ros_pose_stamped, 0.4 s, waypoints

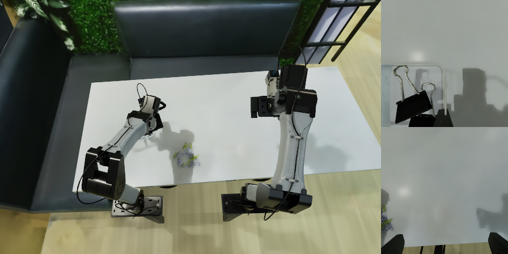R 272 -271 309, 47 0 -88, 0 -100 0, 92. L 336 177 93, 42 12 -90, 32 -95 2, 2. Camera -134 -10 965, 46 1 -89, -2 -100 -2
right_pose: {position: {x: 0.2723, y: -0.2710, z: 0.3087}, orientation: {x: 0.970, y: -0.001, z: 0.241, w: 0.001}}
right_gripper: {position: 0.0922}
left_pose: {position: {x: 0.3364, y: 0.1772, z: 0.0934}, orientation: {x: -0.961, y: -0.160, z: -0.224, w: 0.026}}
left_gripper: {position: 0.0018}

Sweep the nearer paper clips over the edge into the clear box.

right_pose: {position: {x: 0.2767, y: -0.2556, z: 0.2936}, orientation: {x: 0.965, y: 0.050, z: 0.254, w: -0.034}}
right_gripper: {position: 0.0498}
left_pose: {position: {x: 0.2676, y: 0.0683, z: 0.0809}, orientation: {x: -0.977, y: 0.044, z: -0.210, w: -0.007}}
left_gripper: {position: 0.0000}
